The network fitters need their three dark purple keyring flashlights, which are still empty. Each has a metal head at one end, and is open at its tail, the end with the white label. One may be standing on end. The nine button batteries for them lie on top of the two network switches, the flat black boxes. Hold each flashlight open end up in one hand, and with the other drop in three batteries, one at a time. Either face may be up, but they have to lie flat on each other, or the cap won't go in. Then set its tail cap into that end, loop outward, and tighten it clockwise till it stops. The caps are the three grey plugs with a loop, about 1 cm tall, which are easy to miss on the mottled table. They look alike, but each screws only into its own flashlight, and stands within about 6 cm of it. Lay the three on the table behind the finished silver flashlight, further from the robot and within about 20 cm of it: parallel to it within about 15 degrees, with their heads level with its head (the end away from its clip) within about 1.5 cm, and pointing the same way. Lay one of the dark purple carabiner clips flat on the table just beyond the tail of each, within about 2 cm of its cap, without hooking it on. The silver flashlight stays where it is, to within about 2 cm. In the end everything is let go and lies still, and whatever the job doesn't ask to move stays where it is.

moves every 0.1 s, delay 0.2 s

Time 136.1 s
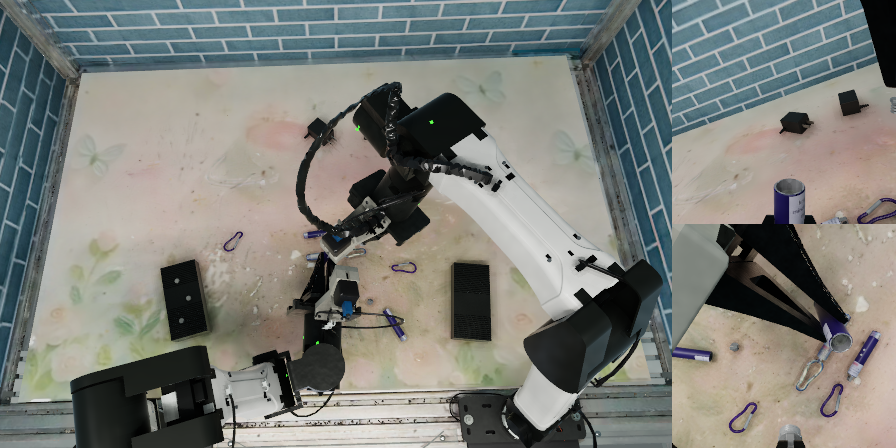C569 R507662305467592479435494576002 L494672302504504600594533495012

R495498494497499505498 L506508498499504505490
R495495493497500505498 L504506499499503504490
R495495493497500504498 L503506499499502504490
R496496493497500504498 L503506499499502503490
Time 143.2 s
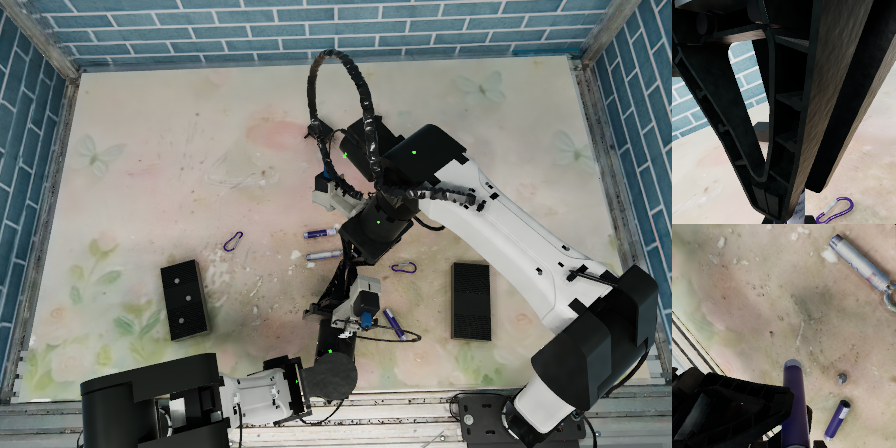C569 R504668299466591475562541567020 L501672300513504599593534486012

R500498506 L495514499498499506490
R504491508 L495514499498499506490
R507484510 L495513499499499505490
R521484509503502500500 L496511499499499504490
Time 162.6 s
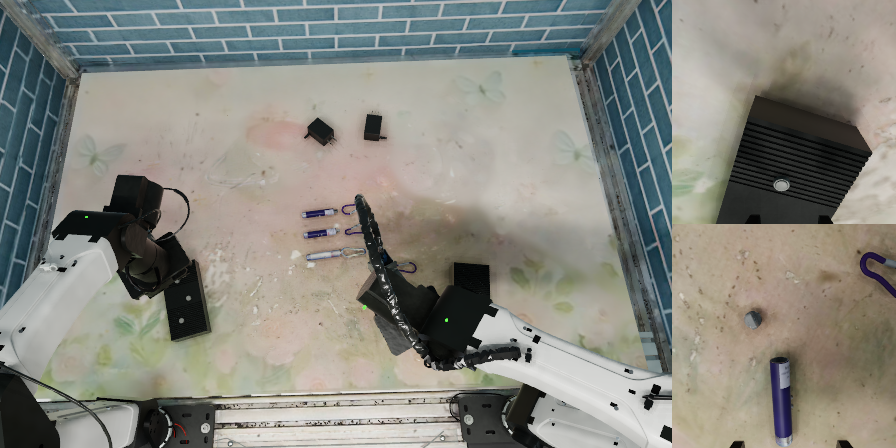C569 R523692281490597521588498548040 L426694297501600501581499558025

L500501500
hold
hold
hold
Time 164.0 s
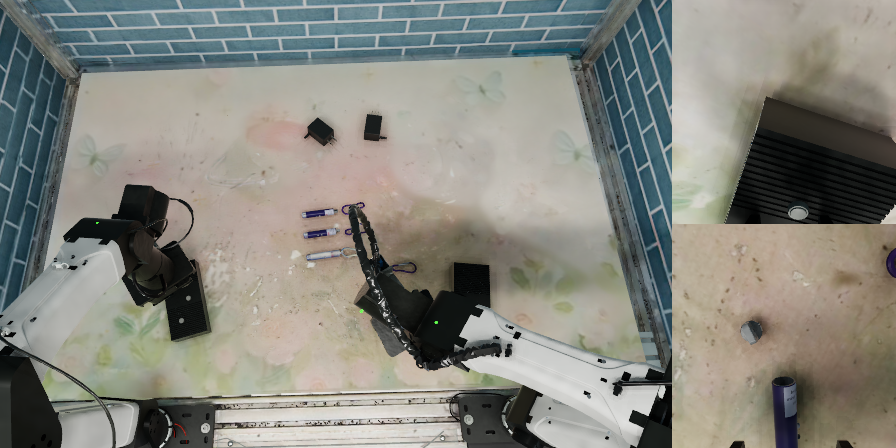C569 R522699281490597522587498549040 L425699295500600498581501558025

R499516500 L500501504
R500516500 L500501504
R500516499 L500501504
R501513499 L500501504
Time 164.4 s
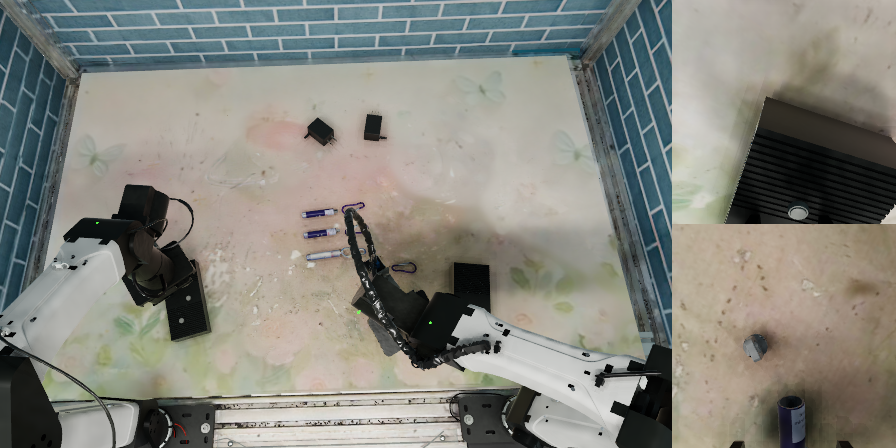C569 R521703281489597522587499549040 L425699295500600498581501558025

R502511499 L501501504
R502508498 L501501504
R503508498 L500501504
R504508497 L500501504
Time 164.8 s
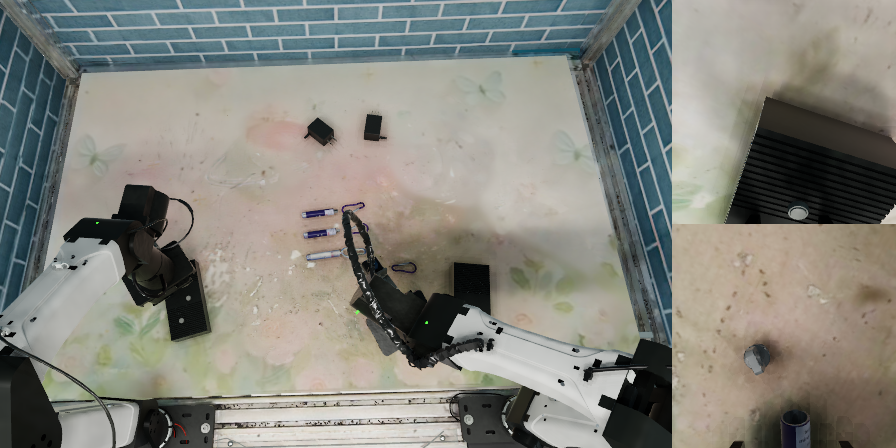C569 R521704282488597523587499549040 L425699295500600498581501558025

R504508497 L500501504
R504507497 L501501504
R502504498 L501501504
L500501504
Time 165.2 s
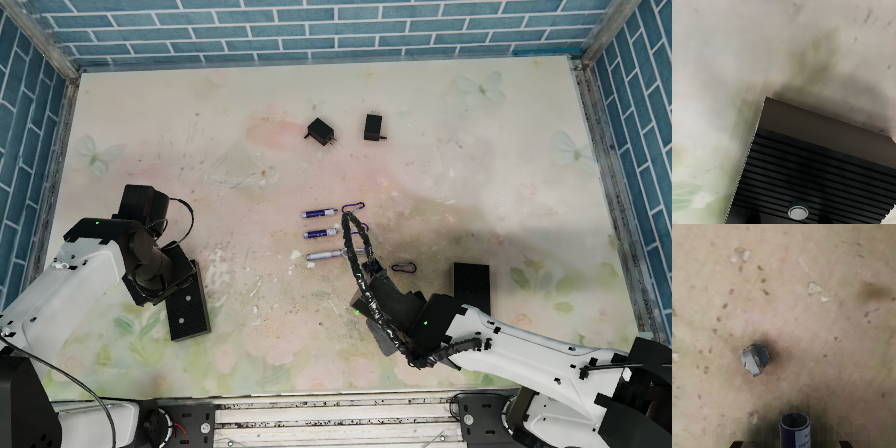C569 R521705281489597522587498550040 L425699295500600498581501558025

L500501504
L500499504
L500498505
L500499505
L500500506
L500500506
L500500506
L500500506
L500500506
L500500506
L500500506
L500500506
R501501499 L500500506
R501501499 L500500506
L500500506
L500500506
L500500506
R501501499 L500500506
L500500506
L500500506
R501501499 L500500506
L500499505
L500498504
L500499505
L500500506
L500500506
L500500506
L500500506
R501501499 L500500506
L500500506
R501501499 L500500506
L500500506
L500500506
L500499505
L500498504
L500499505
L500500506
L500500506
L500500506
L500500506
L500500506
L500500506
L500500505
L500500505
L500500504
L501500502
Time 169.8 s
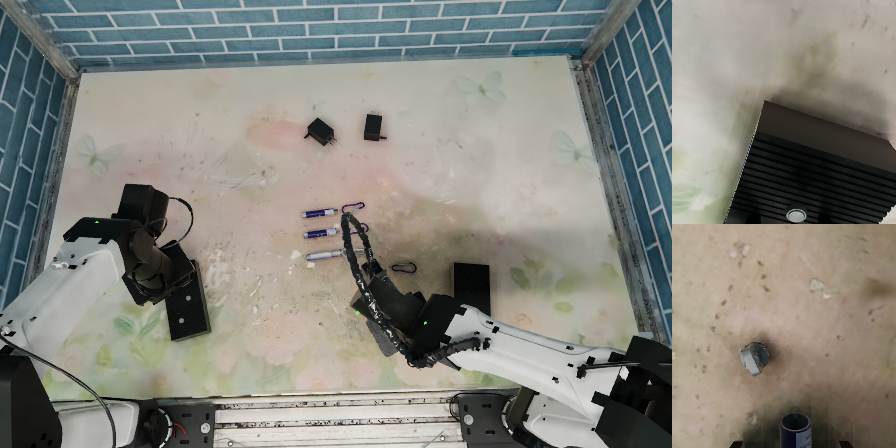C569 R521706281489597522587498550040 L425699295500600498581501559025

hold
hold
hold
hold
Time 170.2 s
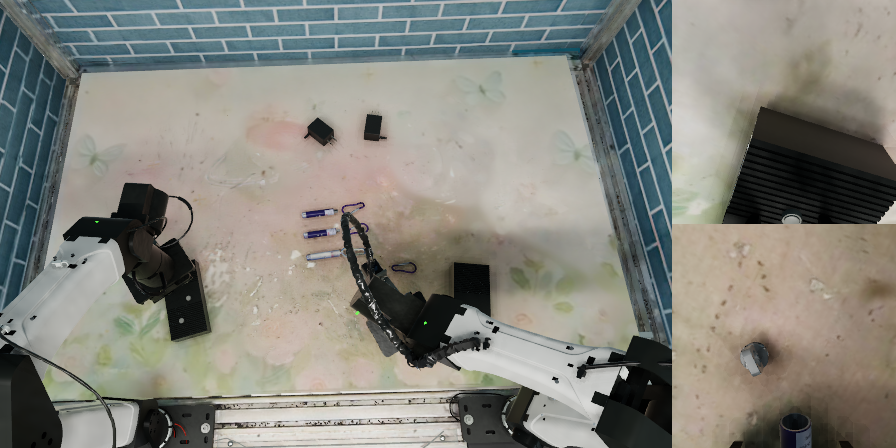C569 R521706281489597522587498550040 L425700296500600499581500559025

R501501499500499500460 L501500500500501500476
R501501499500499500460 L500500500500501500476
R502501499500499499481 L501500499499500500492
R503501500500500499489 L500500497499500500495
R503501500500500499489 L500500497499500500495
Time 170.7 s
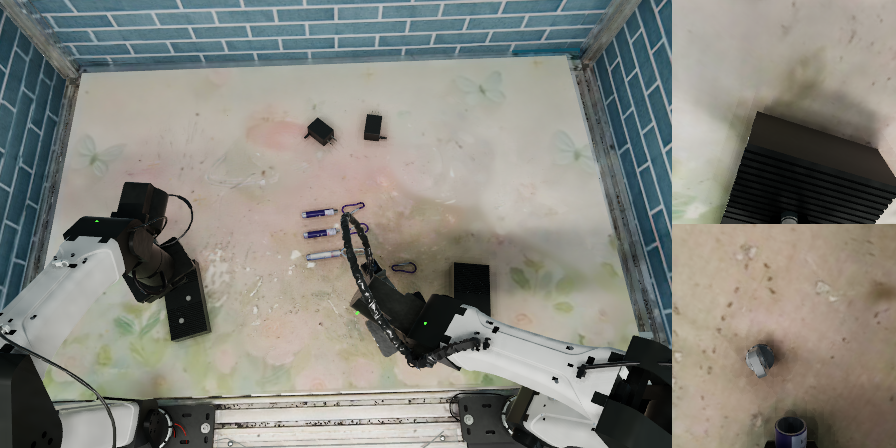C569 R521706281488597521586499551012 L425700297500600500581500559007

R503501499500500499489 L500500498499500500495
R501491500 L501490498
R500481501 L502481498
R494470506507498502490 L512460500499500497495
R486459512515497507490 L521443500499500495495
R477453521526496513490 L529431498498500494495
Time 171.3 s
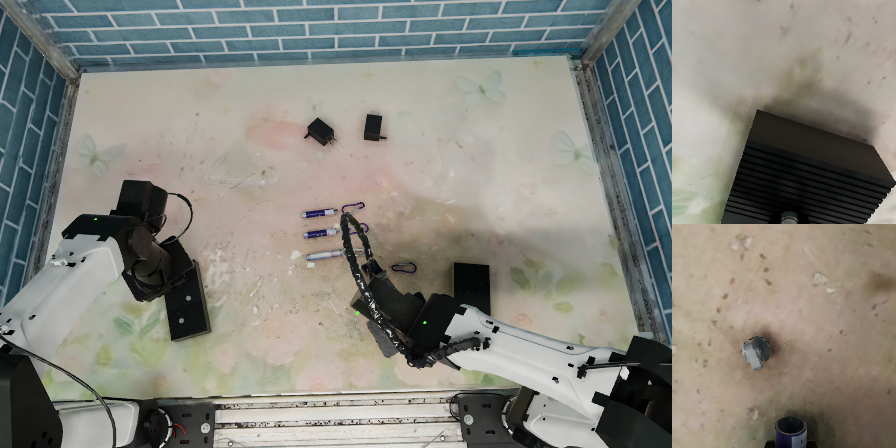C569 R521705281490597520586498551012 L425698297500600500581500558007

R471452528532495516490 L532429492497498493495
R469455532536495517490 L531431486494497492495
R469457535538496517490 L530433483492497492495
R466453536540496519490 L533435484493497491495
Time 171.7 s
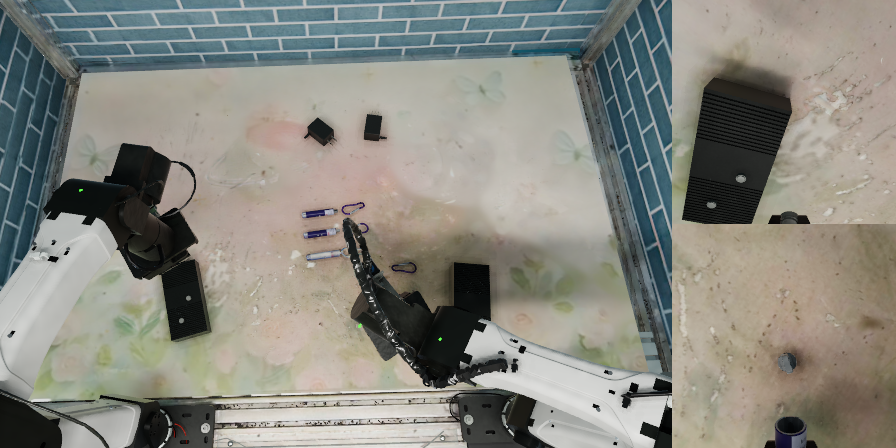C569 R517697283479591535583498556012 L434678303505600504583494556007

R463446538541497522490 L536439484494498490495
R461440539542497524490 L545451485496498488495
R459435539543497526490 L553458487498498487495
R459432537543496527490 L562474490495497488495
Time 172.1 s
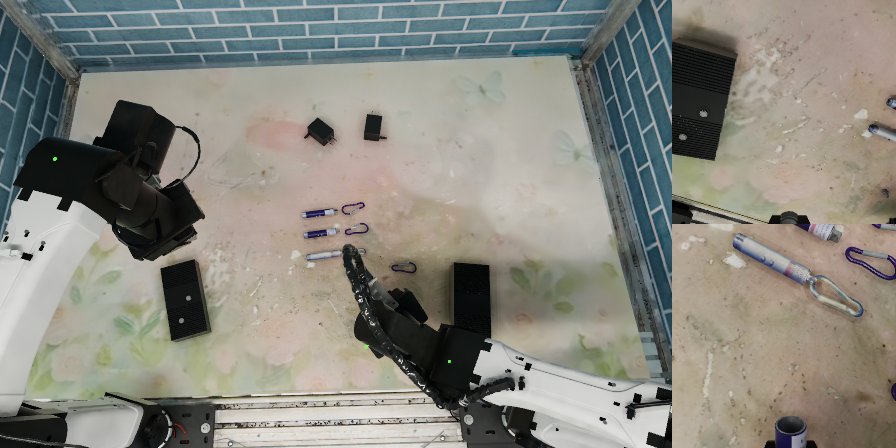C569 R510693289465574557579490561012 L445656305513599507582486555007

R460432535543496527490 L568485495493497489495
R461427533543496529490 L569496499491496491495
R462421533543496531490 L569501501490495493495
R467419530540497531490 L562505499491495495495
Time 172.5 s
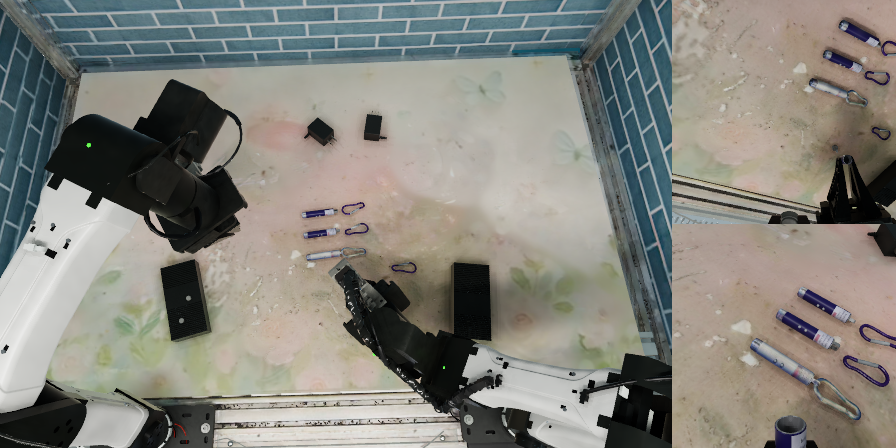C569 R501688296450548572575481564012 L465649304522597505582479553007

R473419526537497530490 L554509497491495497495
R481426517529498526490 L535511493493495498495
R487432510521499523490 L522510493495495498495
R491439507515500520490 L510503494497496497495
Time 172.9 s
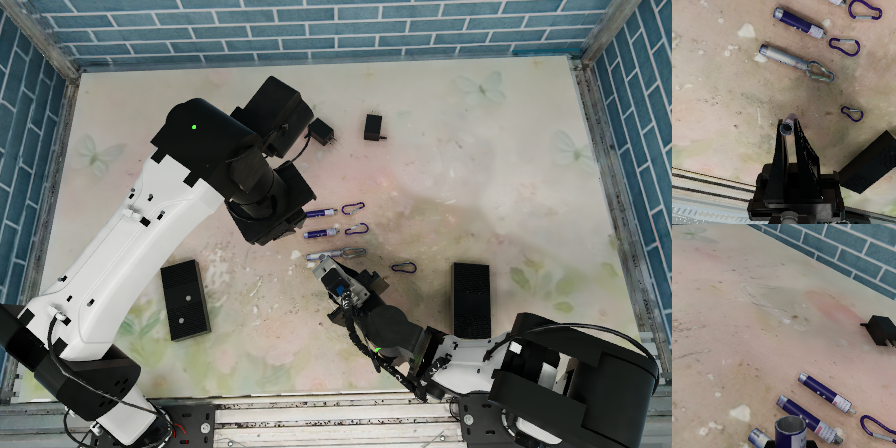C569 R492682303441520578574474563012 L484653306524597498581481555007

R494451506511501516490 L505500495498497497495
R496459506508501514490 L504498495498498497495
R497463505507501513490 L503497495498499497495
R498468504506501511490 L503496494498499497495
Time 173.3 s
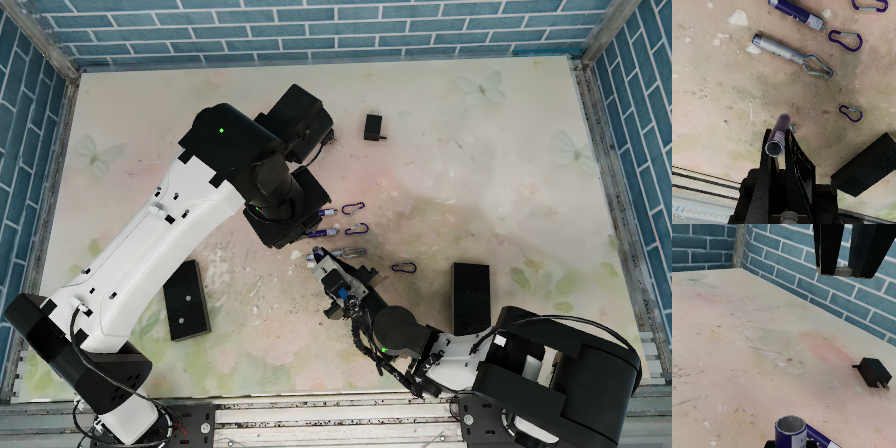C569 R490675304438507578575474561012 L487656306524597496580483558007

R499476502504501508490 L502496494498499497495
R500483501503501506490 L501497495
R501491501502501503490 L501496496
R501498500 L500494497
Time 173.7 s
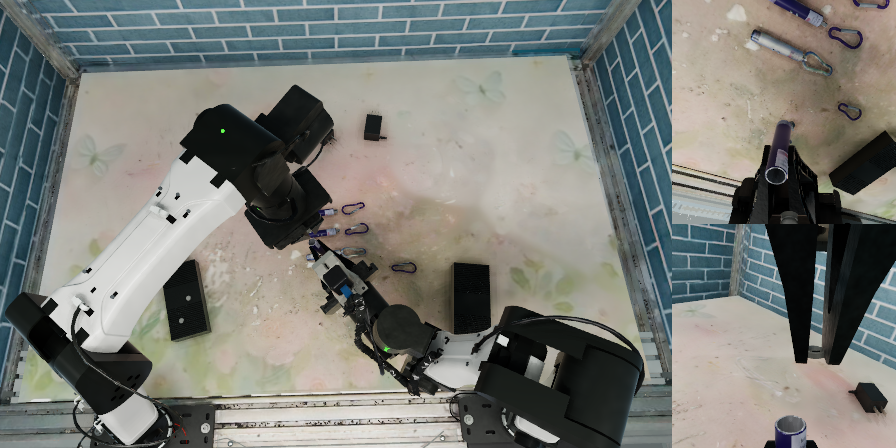C569 R489668305438498579577478560012 L488656305525597495579483559007

L500494498
R500503500 L499495499
R500503500 L499497499
R500503500
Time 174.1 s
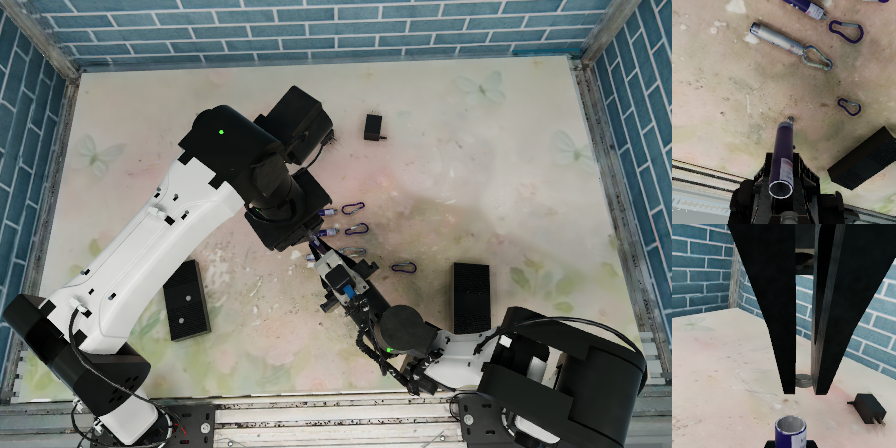C569 R489665305439495579578480559012 L488655305527596494578482559007

R501503500
R501503501
R501503501
R500503500
R500503500
R500503500
R500503500
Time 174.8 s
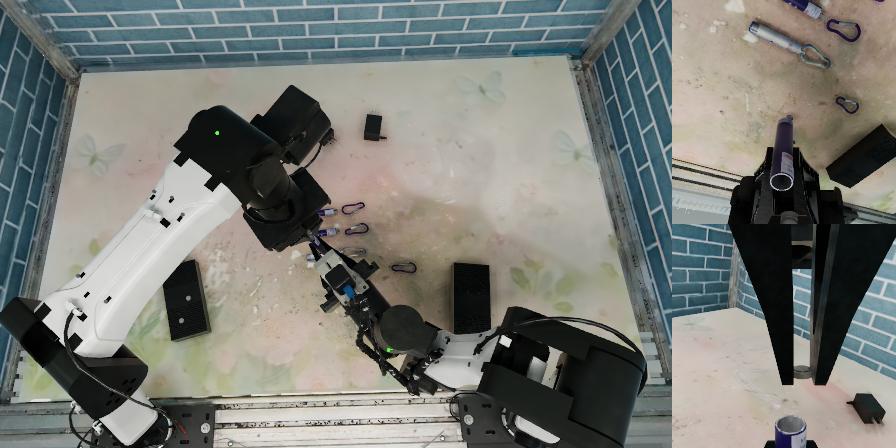C569 R489665305439495579578479559012 L488655305527596495578481559007

R500503500
R500502500
hold
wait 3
L500505500
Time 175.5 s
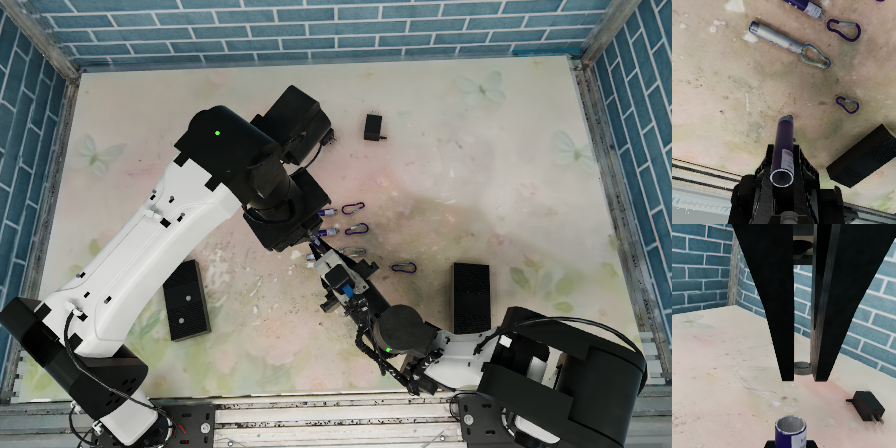C569 R489666305439496579578479559012 L488655304527596495578481559007

L500508500
L501509500
L502506501
L502501502503500498495
L503501502503500498495
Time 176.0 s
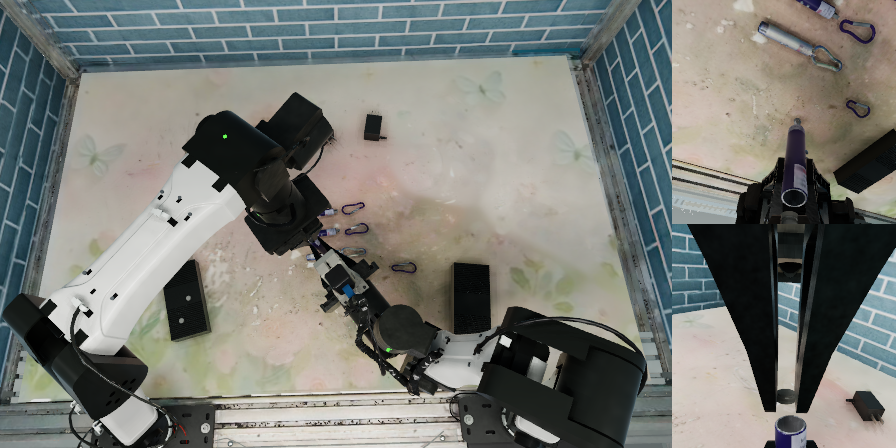C569 R489666305439496579578479559012 L488658304525596492579484560007

L504502502
L504503501
L504501502
L503498503
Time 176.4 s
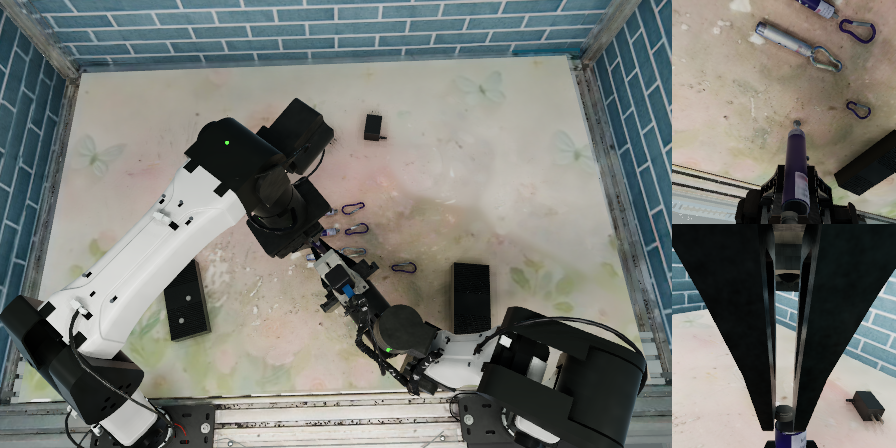C569 R489666305439496579578479559012 L488660303526596493579483559007

L502497503
L502497502
L502497502
L501497502
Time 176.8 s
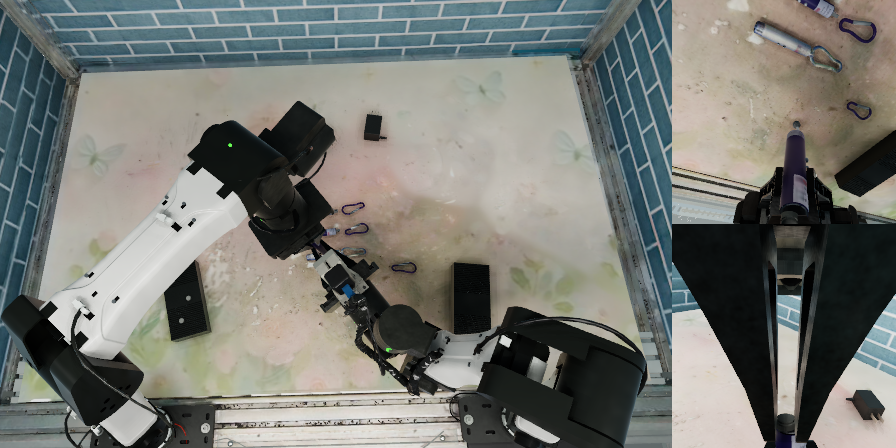C569 R489666305439497579578479559012 L489661303526596493579483559007

L500497501
L500498501
hold
hold
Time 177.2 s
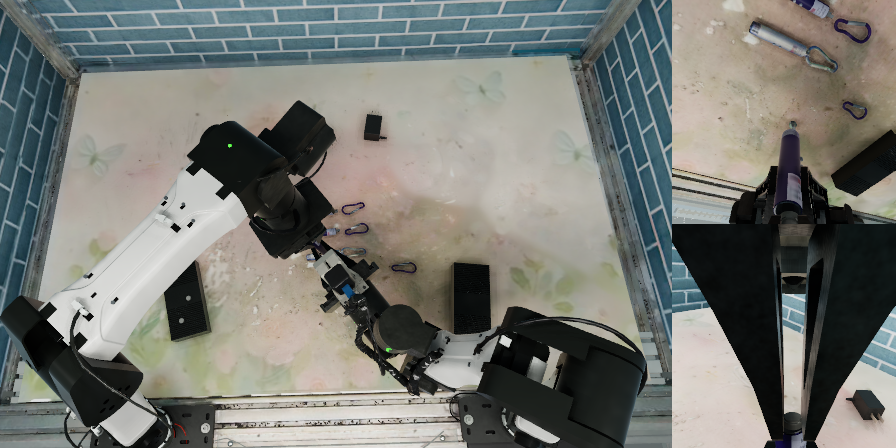C569 R489666305439497579578479559012 L489660304527596494579481559007

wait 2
L500500500500500500514
L500500500500500500509
L500499500500500500506
hold
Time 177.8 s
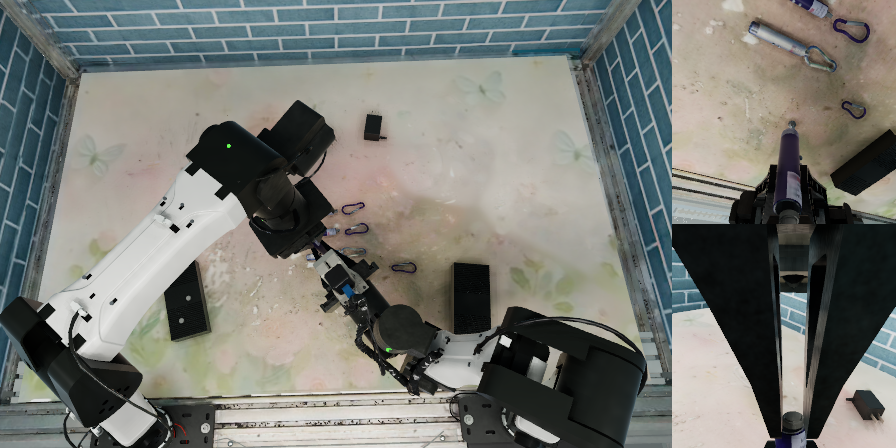C569 R489666305439496579578479559012 L489660304527596494579481559013

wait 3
L493494499
L486488498500500501500
L466489493501500503500
L446493488501500506500
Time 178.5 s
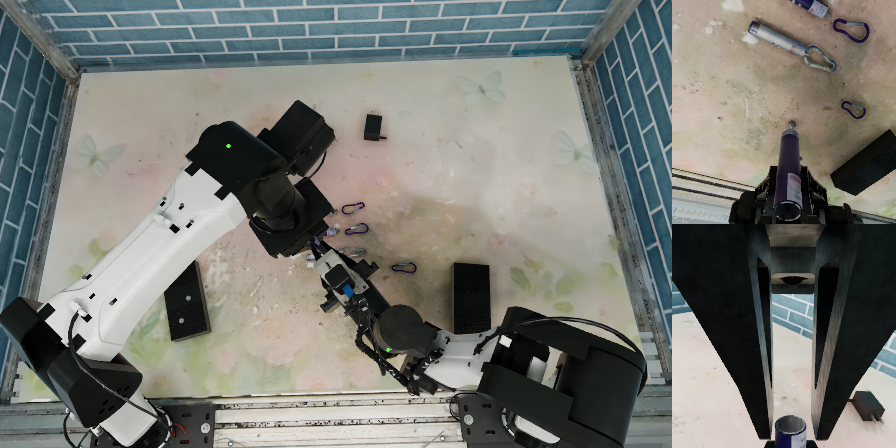C569 R489666305439496579578479559012 L489660303527596495578481559015

L430502483500501508504
L426509481500502510500
L430520481499503511505
L433528482499504512500
